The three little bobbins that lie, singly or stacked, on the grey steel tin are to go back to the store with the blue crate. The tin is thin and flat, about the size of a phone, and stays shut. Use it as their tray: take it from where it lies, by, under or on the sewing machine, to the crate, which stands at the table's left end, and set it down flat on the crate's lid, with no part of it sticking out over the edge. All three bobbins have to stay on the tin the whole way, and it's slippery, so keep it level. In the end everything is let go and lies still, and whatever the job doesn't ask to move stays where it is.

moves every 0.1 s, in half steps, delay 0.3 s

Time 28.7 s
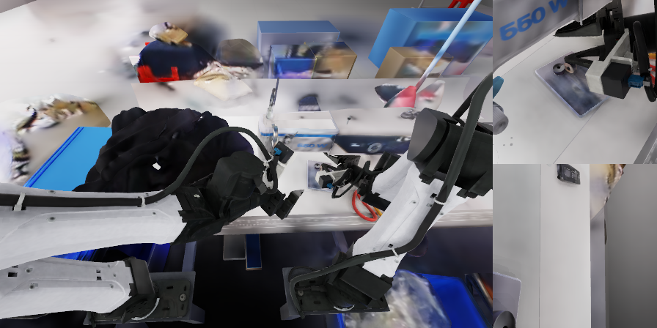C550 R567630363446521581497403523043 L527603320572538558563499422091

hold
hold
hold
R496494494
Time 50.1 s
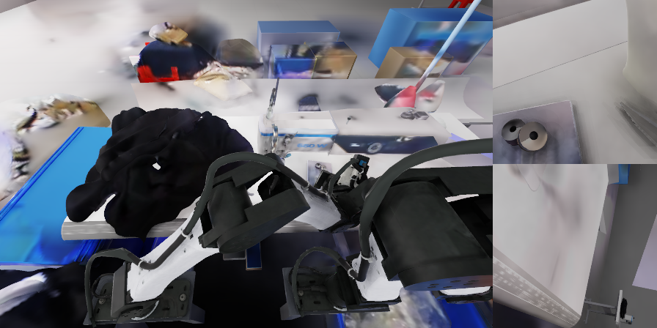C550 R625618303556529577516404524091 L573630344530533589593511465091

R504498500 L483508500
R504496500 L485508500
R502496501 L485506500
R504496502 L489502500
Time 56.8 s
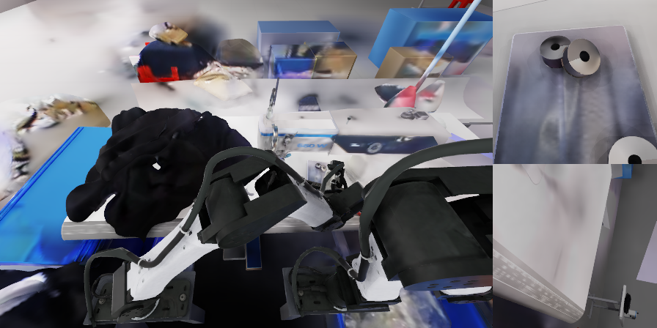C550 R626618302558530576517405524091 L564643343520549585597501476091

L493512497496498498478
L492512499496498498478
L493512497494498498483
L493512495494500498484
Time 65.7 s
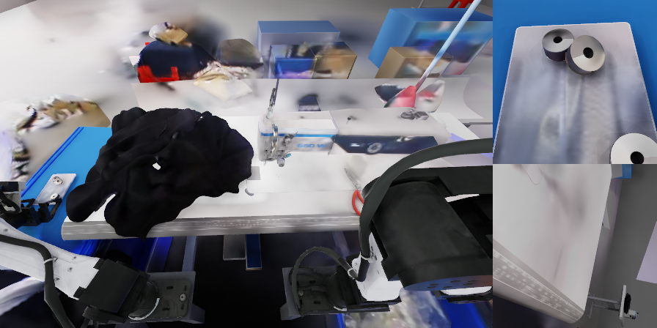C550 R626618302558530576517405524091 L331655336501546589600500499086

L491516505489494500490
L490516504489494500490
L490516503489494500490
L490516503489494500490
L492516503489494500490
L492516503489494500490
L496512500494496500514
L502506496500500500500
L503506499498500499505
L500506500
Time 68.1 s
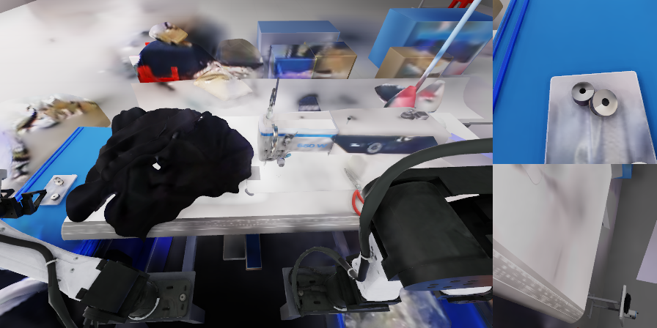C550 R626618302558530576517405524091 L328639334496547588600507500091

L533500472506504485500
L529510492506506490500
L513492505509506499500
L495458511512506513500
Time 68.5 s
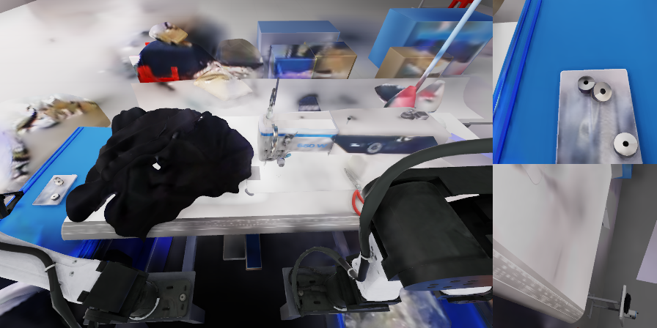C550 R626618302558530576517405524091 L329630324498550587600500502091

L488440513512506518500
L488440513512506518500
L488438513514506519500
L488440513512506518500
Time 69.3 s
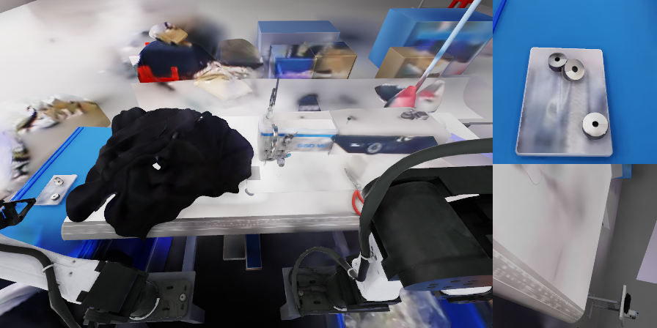C550 R626618302558530576517405524091 L333634324503549587600494500091

L495496502
hold
hold
hold
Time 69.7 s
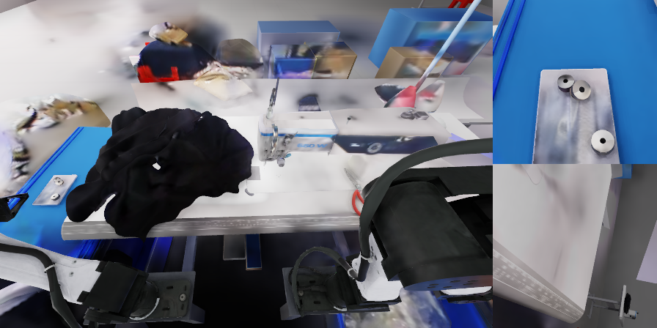C550 R626618302558530576517405524091 L332629324501546589600499499091

L500504500
L501506498
L503506499
L503506499
L503506499
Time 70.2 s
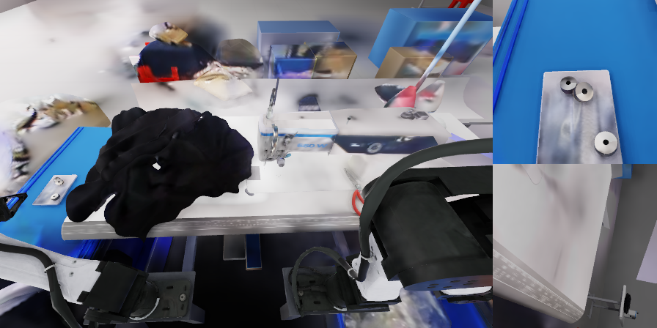C550 R626618302558530576517405524091 L331628324501546589600500499091

L503506499
L501506498
L501506498
L500506500
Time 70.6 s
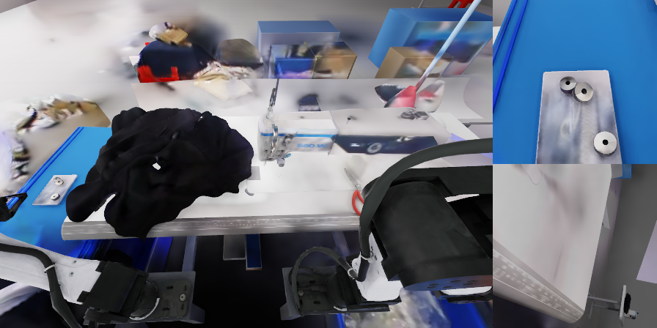C550 R626618302558530576517405524091 L331628324501546589600499499091

L500506500
L500506500
L500504500
L500504500
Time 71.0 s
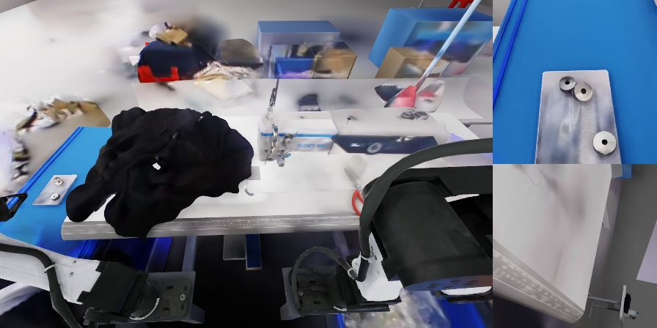C550 R626618302558530576517405524091 L331628324501546589600499499091

L500504500
hold
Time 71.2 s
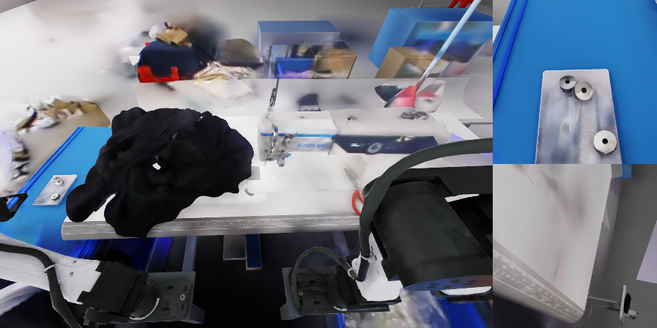C550 R626618302558530576517405524091 L331629324501547588600499499091

done
